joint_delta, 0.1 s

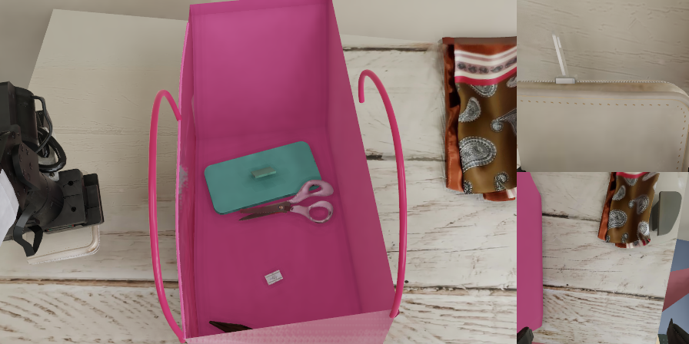R joints -13 78 99 -84 -6 -12, 281 -257 303, 47 4 -88, 10 -99 1, 92. L joints 6 94 67 -53 1 -2, 321 295 86, 19 2 -98, 21 -98 2, 80. Camera 56 36 802, 42 1 -91, 2 -100 0

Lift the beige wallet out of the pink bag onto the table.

L519524452571498521496
